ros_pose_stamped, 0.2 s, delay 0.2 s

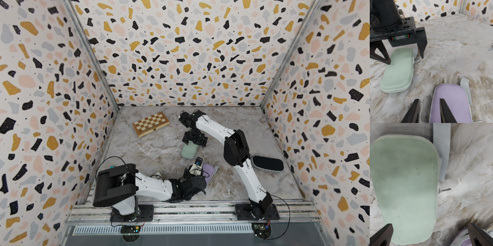R 353 -18 70, -1 -8 -100, -30 -95 8, 93. L 194 -25 120, 84 -39 -37, -42 -91 0, 24. Camera -145 62 870, 64 -2 -77, -1 -100 1
right_pose: {position: {x: 0.3533, y: -0.0176, z: 0.0696}, orientation: {x: 0.987, y: -0.153, z: -0.001, w: 0.040}}
right_gripper: {position: 0.0933}
left_pose: {position: {x: 0.1936, y: -0.0251, z: 0.1203}, orientation: {x: 0.806, y: -0.180, z: 0.551, w: 0.120}}
left_gripper: {position: 0.0244}

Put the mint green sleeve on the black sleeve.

right_pose: {position: {x: 0.3507, y: 0.0145, z: 0.0788}, orientation: {x: 0.986, y: -0.168, z: -0.005, w: 0.001}}
right_gripper: {position: 0.0939}
left_pose: {position: {x: 0.1936, y: -0.0250, z: 0.1202}, orientation: {x: 0.806, y: -0.180, z: 0.550, w: 0.120}}
left_gripper: {position: 0.0247}
